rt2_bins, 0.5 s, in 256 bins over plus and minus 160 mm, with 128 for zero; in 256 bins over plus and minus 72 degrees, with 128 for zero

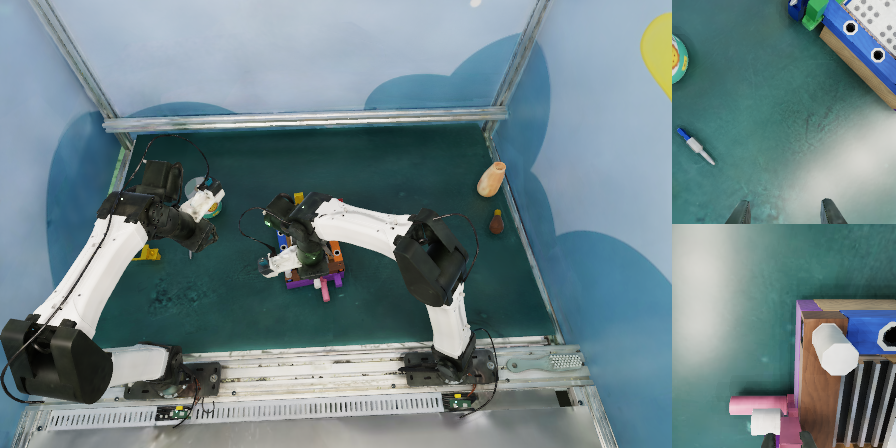R 217 2 87, -1 7 -100, 98 19 0, 11. L 271 222 188, 34 -24 -91, -57 -82 0, 35. Camera -196 -40 946, 54 -3 -84, -5 -100 0

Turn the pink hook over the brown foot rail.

0 125 130 126 125 129 128 233 128 128 128 128 128 128 157
